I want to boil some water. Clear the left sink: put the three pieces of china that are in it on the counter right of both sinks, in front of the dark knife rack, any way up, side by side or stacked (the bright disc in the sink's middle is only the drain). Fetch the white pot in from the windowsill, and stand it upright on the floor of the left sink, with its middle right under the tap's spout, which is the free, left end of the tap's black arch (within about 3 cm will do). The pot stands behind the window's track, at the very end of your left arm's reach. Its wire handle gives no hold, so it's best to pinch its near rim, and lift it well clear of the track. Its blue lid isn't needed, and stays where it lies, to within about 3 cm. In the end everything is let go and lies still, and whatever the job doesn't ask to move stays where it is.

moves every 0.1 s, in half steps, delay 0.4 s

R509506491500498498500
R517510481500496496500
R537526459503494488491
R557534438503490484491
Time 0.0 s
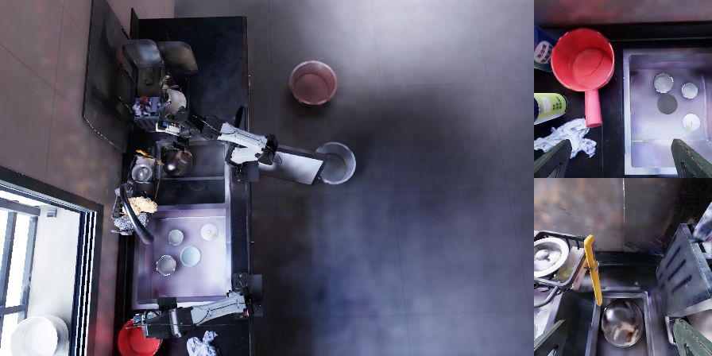C577 R394874376416555495495501600092 L403875201453588498497501600092

R576544421505490480487
R582550414508492476491
R574560411512492473489
R560566414514496473492
R540574413518498473490
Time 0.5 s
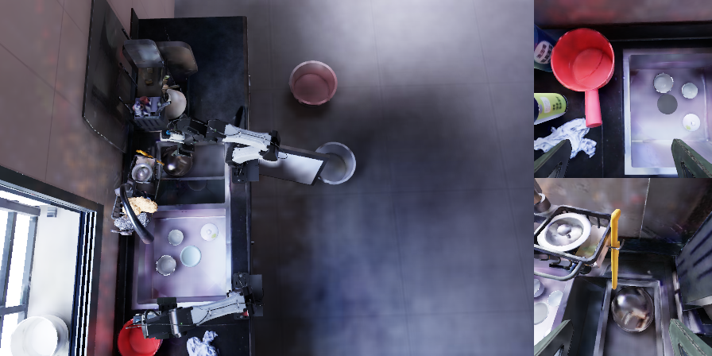C577 R402879366423562487485501599082 L403875201453588498497501600092

R527578406520498473493
R515582399522494471491
R513582395522488471494
R510582386520480471493
R509578376518472469495
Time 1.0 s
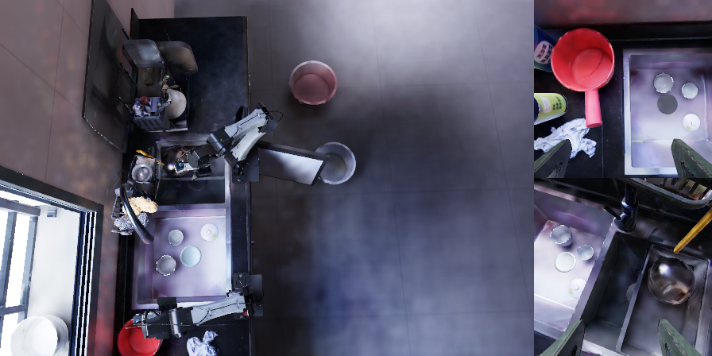C577 R419893341443579477461498592064 L403875201453588498497501600092

R511574368516464467493
R510570360512460467495
R514580365512456467493
R515590371515454465495
R516604387514452467495
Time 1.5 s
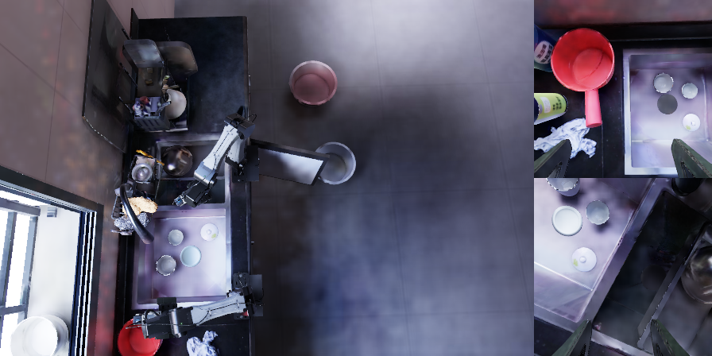C577 R422914318467594490447490584051 L403875201453588498497501600092

R513616399514454467500
R513628435514458473500
R511638459512462477500
R511636485511466481500
R510634497511470485500
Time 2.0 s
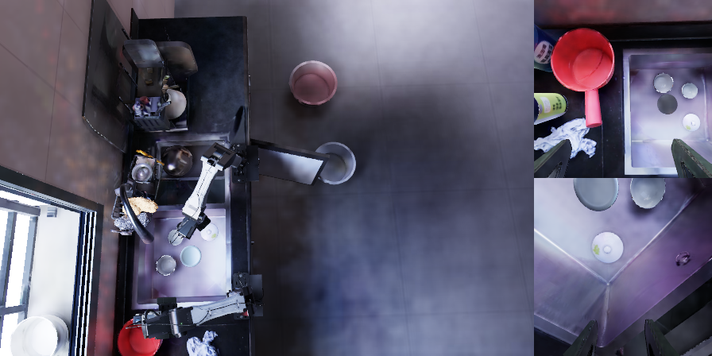C577 R423937296492600501426493567042 L403875201453588498497501600092

R508616501509478489500
R508602503507482490500
R508574503505488492500
R506552500502492494500
R504530498500494494500
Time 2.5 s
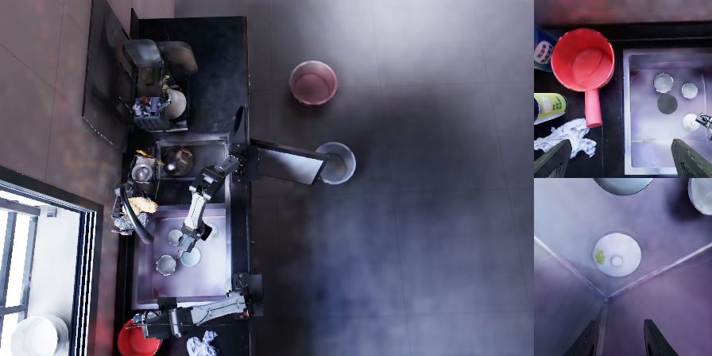C577 R424965290504599511414497552041 L403875201453588498497501600092

R504518496500496496500
R504512494
R502510494
R502510494
R503510492
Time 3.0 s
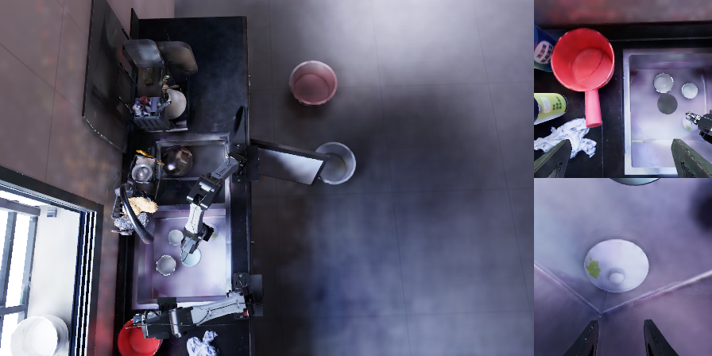C577 R424977291506599514412498548041 L403875201453588498497501600092

R502510494
R502510494
R502510494
R502510494
R502510494
R502510494
R502510494
R501506492
R499502490
R497498490
R497498490
R497498490
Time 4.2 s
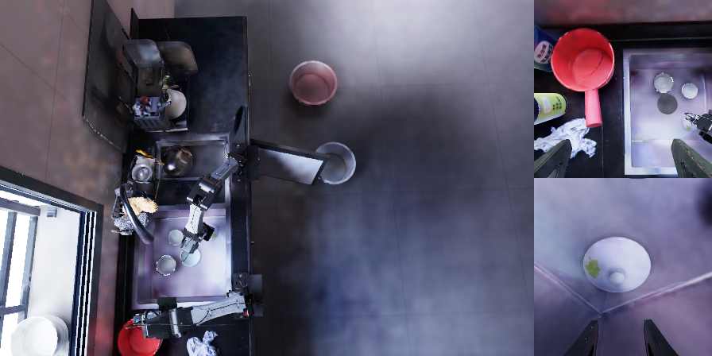C577 R425978291507599516412499547041 L403875201453588498497501600092

R497508490
R499516488
R501540486
R503556484
R505558488
R507552492
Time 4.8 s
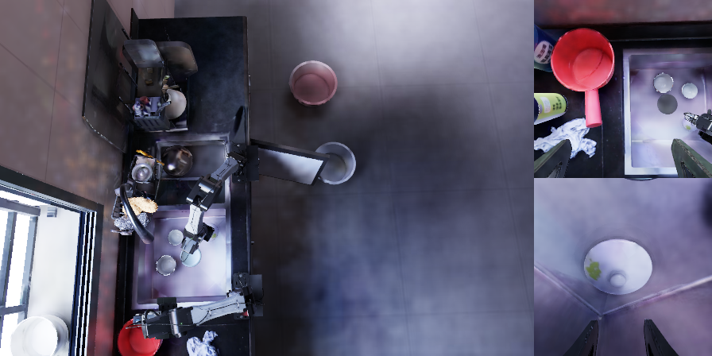C577 R425979291507599515412499547041 L403875201453588498497501600092

R503534490
R501524486
R501510486496500500460
R501504488496500502460
R503504492498500502480
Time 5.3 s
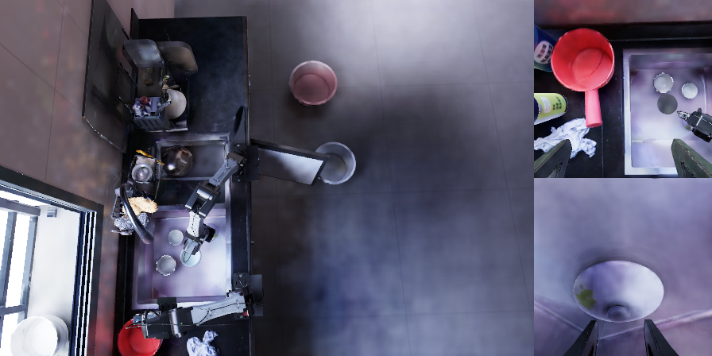C577 R425990290507599515411499546041 L403875201453588498497501600092

R502504498500500502480
R502504498500500502480
R502504498
R502504498
R502504498
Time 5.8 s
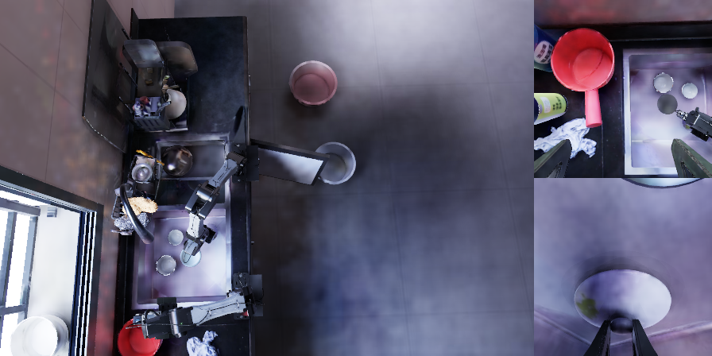C577 R425992289508599514411500546020 L403875201453588498497501600092

R502504498
R502504498
R502504498
R502504498
R504504498
R504504498
R502504498
R502504498
R502504498
R502504498
R504490498
R502478498
R502440498
R502400496
R495352484494510506490
R487318463485520511490
R483306455481532515490
R482308449479542517490
R479310452477550518490
R481308459476558520490
R486318501478572521490
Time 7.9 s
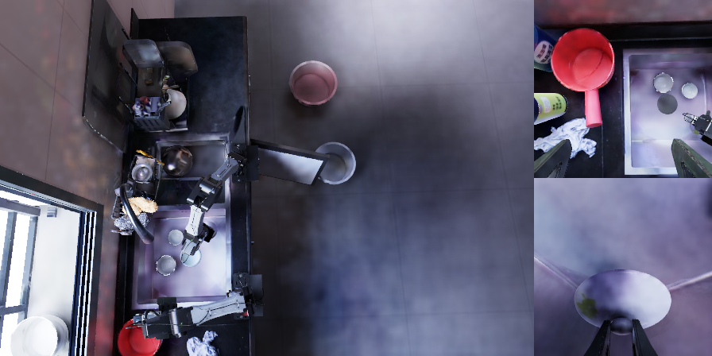C577 R426974290509598517413499550020 L403875201453588498497501600092

R489330537480584523490
R492358588484594523490
R495390626490600521490
R493426660499604516490
R490444670501606516490
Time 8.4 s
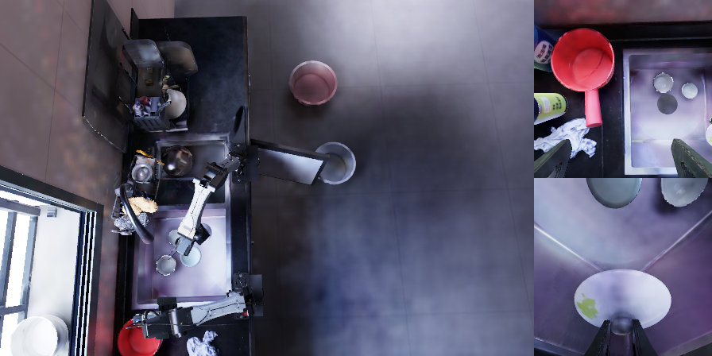C577 R425941285503600506433498574020 L403875201453588498497501600092

R494458674503604516490
R496466674503600516490
R498474674503598514490
R500482674505596514490
R504488675505590512490
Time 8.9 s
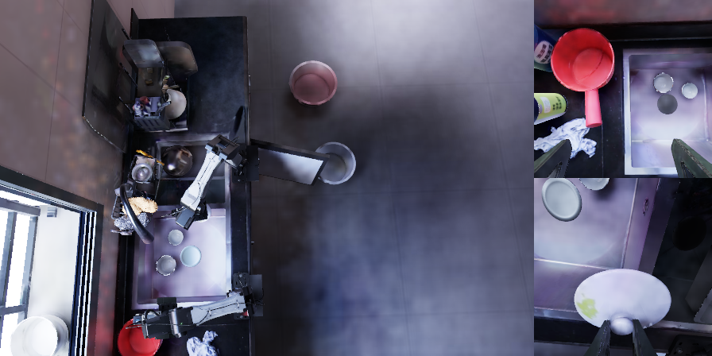C577 R426924309496600502485498599020 L403875201453588498497501600092

R506492675505586512490
R510494673505580510490
R514496671505574508490
R518500672504564504490
R522504668502554500490
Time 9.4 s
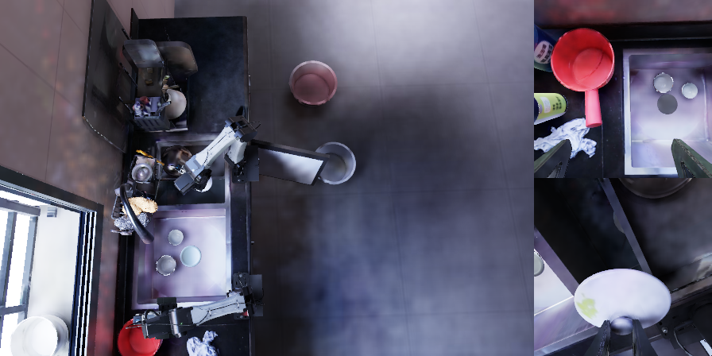C577 R426920343494600506547498588020 L403875201453588498497501600092

R525508660498540496490
R523512652494532496490
R520516646486524495490
R514514645484522497490
R504510645482518501490
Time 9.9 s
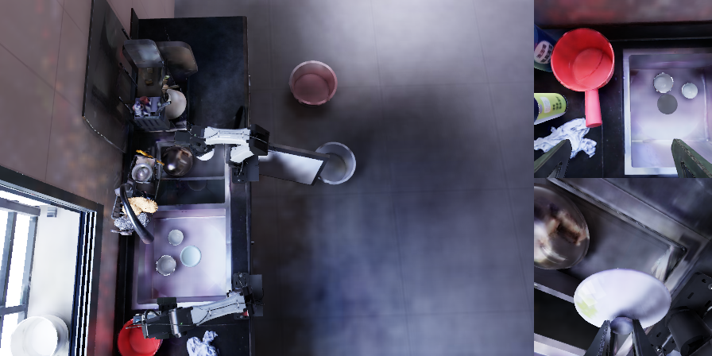C577 R427920380494599510589501545020 L403875201453588498497501600092

R500510646480516503490
R498516642478516502490
R496520638480516503490
R491528622486512503490
R488534607490510503490
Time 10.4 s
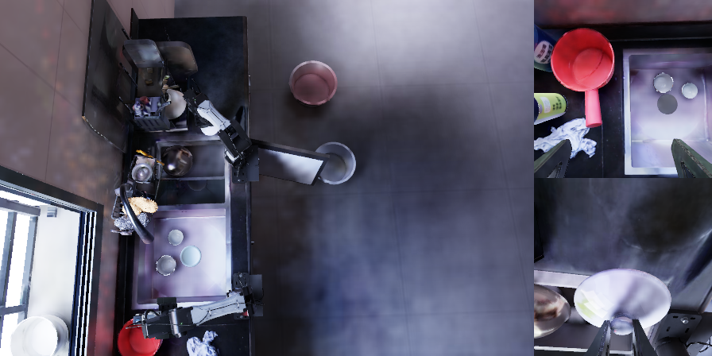C577 R430926412503600499599498517020 L403875201453588498497501600092

R488536577494506504490
R488534559498504504490
R489524541
R491516535504502506490
R496508528
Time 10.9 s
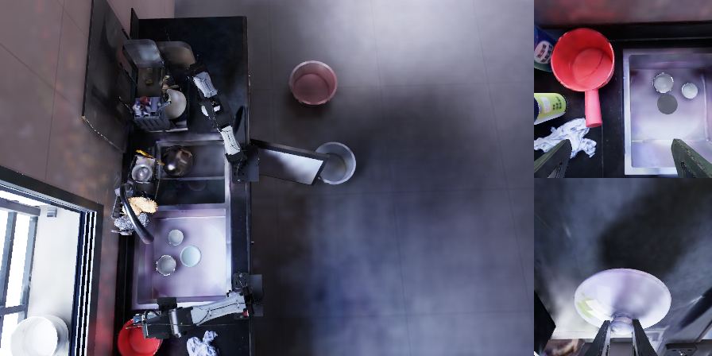C577 R428936439504599485600497506020 L403875201453588498497501600092

R498502522
R503496518
R505496512
R507496511
R507496511
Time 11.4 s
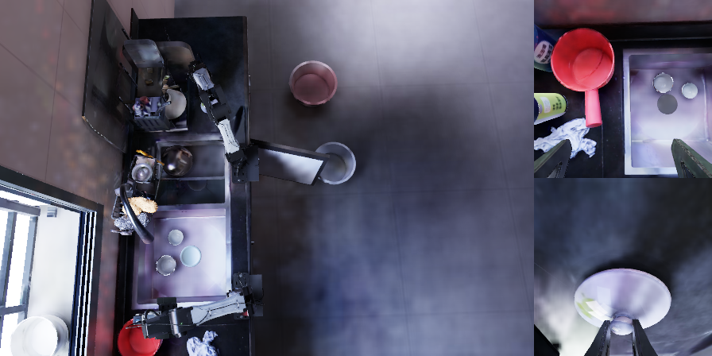C577 R425943445503599484600498505020 L403875201453588498497501600092

R507496511
R507496511
R507496509
R509496509
R508496507
R508496507
R508496507
R508496507
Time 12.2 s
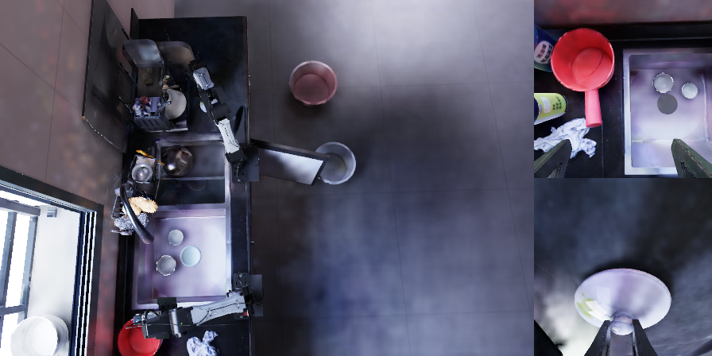C577 R425944446501599484600500505020 L403875201453588498497501600092

R508496507
R508494507
R506494506
R504496504
R502496504
R502496502
R502494502
R502494502
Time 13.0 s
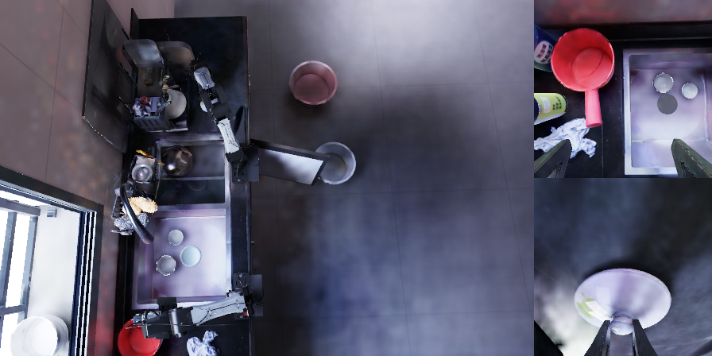C577 R425944447500599484600500504020 L403875201453588498497501600092

R502494502
R502496502
R502496502
R502496502
R504494500
R502496502500498498528
R502496502500498498528
R502496502502500498521
R504494502
R504494500
R504492500
R502482504
R499470510
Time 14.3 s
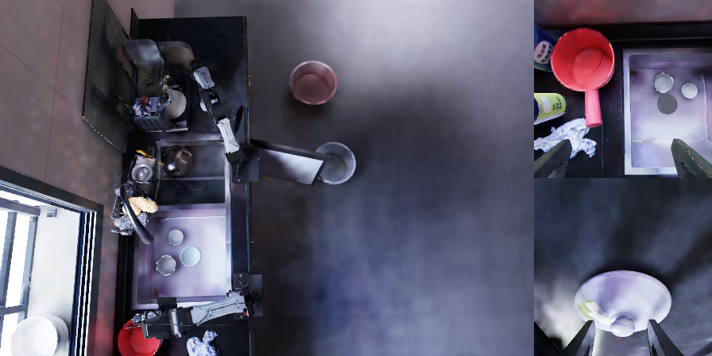C577 R425944447501599484600500505047 L403875201453588498497501600092

R495434518
R492408522
R494382506508496503500
R497370484514494503500
R509400424516486505500
R514420385524478508500
R519446347524472506500
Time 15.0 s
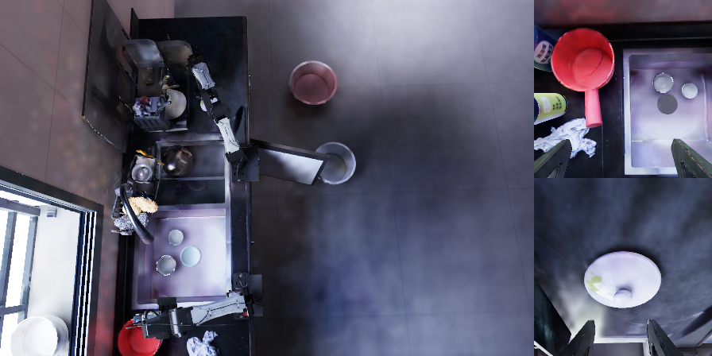C577 R425934448502598481600499505047 L403875201453588498497501600092

R522470335520470501500
R526486337518470499500
R525492339516470501500
R521496343516468503500
R517500343516466503500
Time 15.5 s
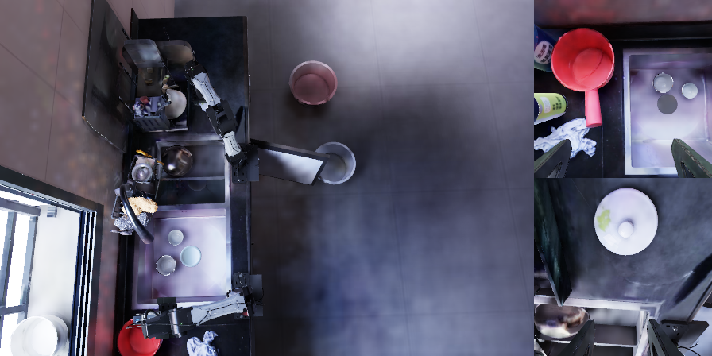C577 R427919429499600490599502515047 L403875201453588498497501600092

R513506343514462503500
R515512345512462503500
R513516351510460505500
R510520352508460505500
R506522358508458505500
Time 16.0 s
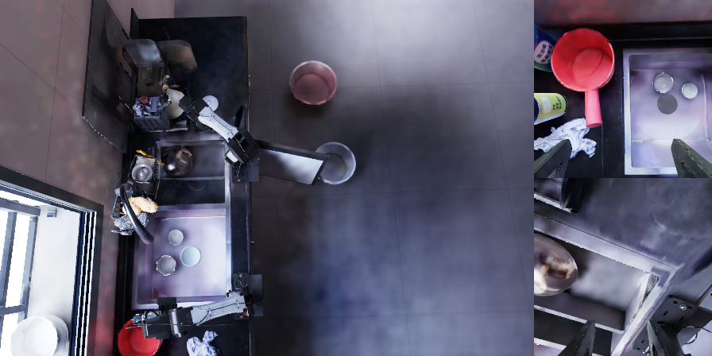C577 R427917395495600500589504545047 L403875201453588498497501600092

R502524362510456507500
R496526365509452509500
R493528369511446511500
R485526371509438513500
R477518370507432515500
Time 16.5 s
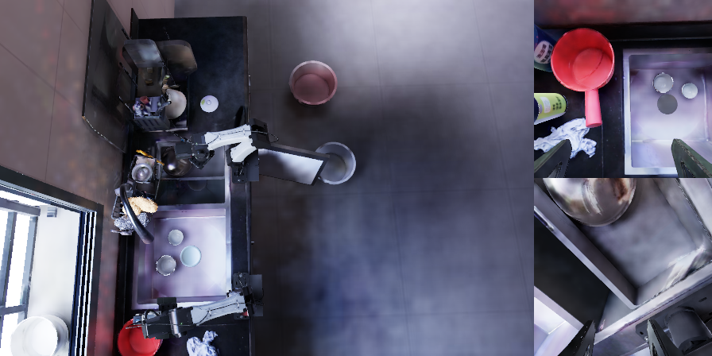C577 R426919359490599499558506581047 L403875201453588498497501600092

R469512365505426516500
R470514364507418519500
R468516361507416519500
R466520361507414519500
R462524361507416519500
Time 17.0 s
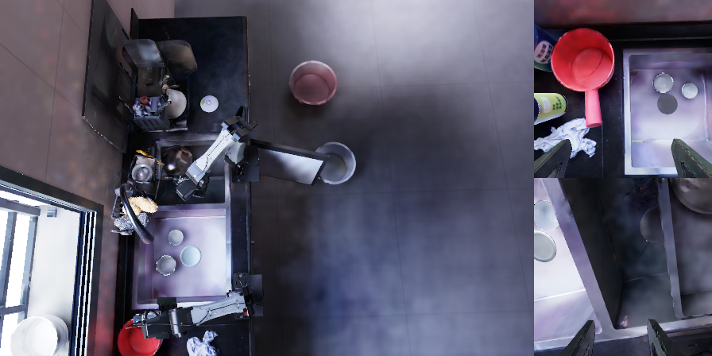C577 R423926328486599496515506599047 L403875201453588498497501600092

R462528363507418521500
R459534365507422521500
R457540367507426521500
R449550372507432521500
R447558378507436521500
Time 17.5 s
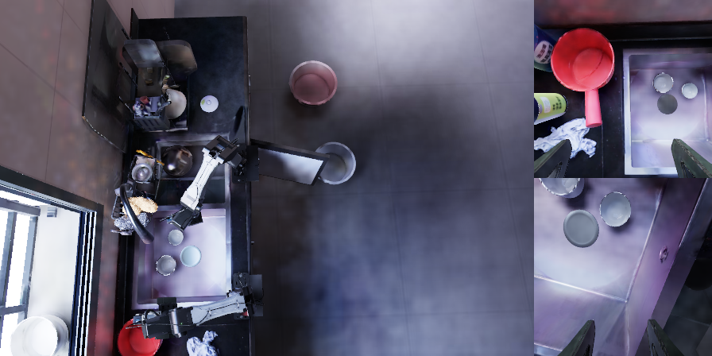C577 R415934297482598488463504593047 L403875201453588498497501600092

R442570388506444523500
R439576393506450523500
R441578404506456523500
R440578410506460523500
R451568428505468518500
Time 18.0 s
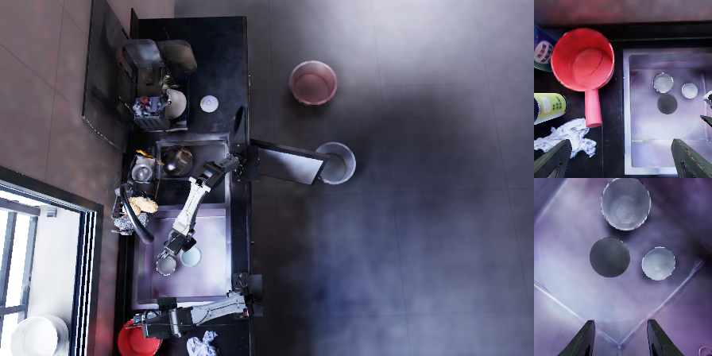C577 R403947269479596481428498570047 L403875201453588498497501600092

R462558443503476514500
R476538464503486510500
R486522475501492508500
R491504485499496508500
R495496490500498506500
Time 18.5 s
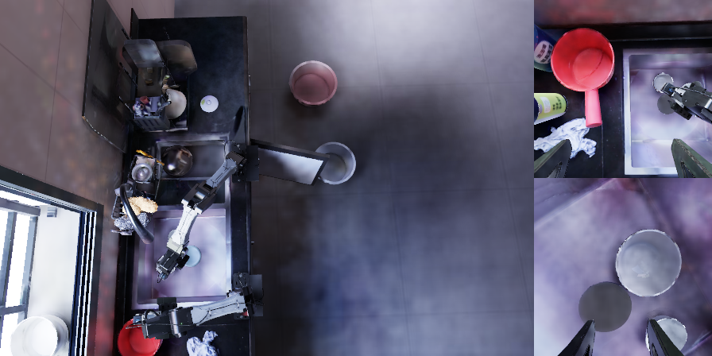C577 R391967250475594477414489549047 L403875201453588498497501600092

R496492494
R498492496
R500494498
R500496498
R500496498
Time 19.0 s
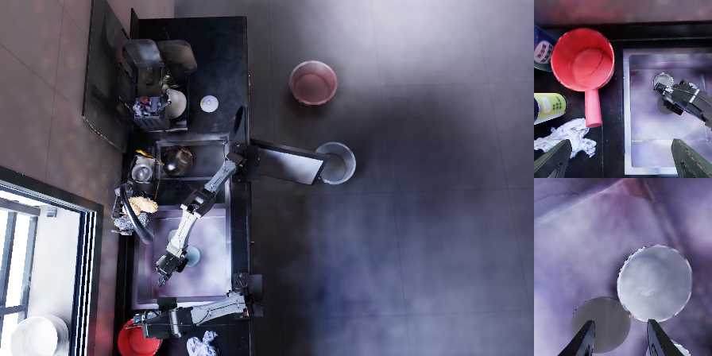C577 R389972246474593476412487545047 L403875201453588498497501600092

R500496498
R500496498
R500496498
R498494498
R498496500
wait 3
R500510498
